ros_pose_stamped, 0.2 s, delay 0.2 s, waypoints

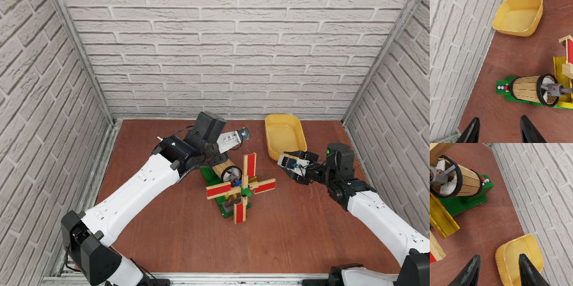R 352 -169 221, 67 61 -42, 70 -32 64, 46. L 347 54 312, 69 -32 -65, -72 -38 -58, 43. Camera -131 70 901, 63 0 -77, 0 -100 0
right_pose: {position: {x: 0.3522, y: -0.1687, z: 0.2210}, orientation: {x: 0.608, y: 0.585, z: 0.537, w: 0.011}}
right_gripper: {position: 0.0462}
left_pose: {position: {x: 0.3473, y: 0.0541, z: 0.3119}, orientation: {x: -0.723, y: 0.549, z: -0.409, w: 0.091}}
left_gripper: {position: 0.0432}

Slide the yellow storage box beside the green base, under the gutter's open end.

right_pose: {position: {x: 0.3796, y: -0.1883, z: 0.2123}, orientation: {x: 0.685, y: 0.524, z: 0.507, w: 0.002}}
right_gripper: {position: 0.0377}
left_pose: {position: {x: 0.3761, y: 0.0699, z: 0.2920}, orientation: {x: -0.747, y: 0.551, z: -0.372, w: 0.022}}
left_gripper: {position: 0.0344}
